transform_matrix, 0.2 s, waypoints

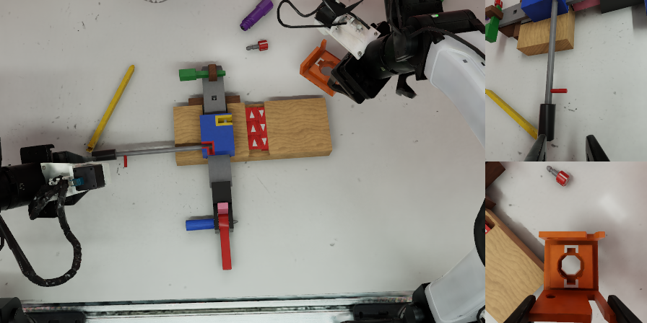R 394 -207 101, 30 29 -91, 75 -66 4, 64. L 236 199 71, 35 -62 -70, -92 -11 -37, 32. Camera 0 0 854, 31 -5 -95, -3 -100 4
right matrix: 0.586 0.755 0.296 0.394 0.697 -0.655 0.292 -0.207 0.414 0.035 -0.910 0.101; gripper: 0.064
left matrix: -0.149 -0.923 0.354 0.236 -0.775 -0.112 -0.621 0.199 0.614 -0.367 -0.699 0.071; gripper: 0.032

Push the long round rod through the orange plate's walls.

right matrix: 0.248 0.963 0.105 0.349 0.866 -0.269 0.421 -0.160 0.434 -0.014 -0.901 0.101; gripper: 0.022
left matrix: -0.449 -0.735 0.509 0.247 -0.714 -0.047 -0.698 0.215 0.537 -0.677 -0.504 0.076
